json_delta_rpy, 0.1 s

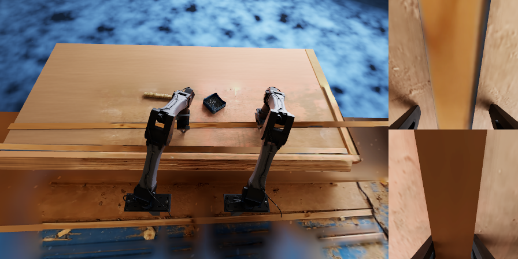R 435 -361 14, -3 0 -100, -100 -1 3, 39. L 426 78 14, 0 0 -100, 100 1 0, 82. Camera -181 41 1003, 50 -2 -86, 0 -100 3

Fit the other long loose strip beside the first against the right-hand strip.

{"right": {"position": {"x": -0.8, "y": 24.5, "z": 0.0}, "rotation": {"roll": -0.1, "pitch": 0.1, "yaw": 0.0}, "grip": 0.00}, "left": {"position": {"x": 0.4, "y": 0.0, "z": 0.0}}}
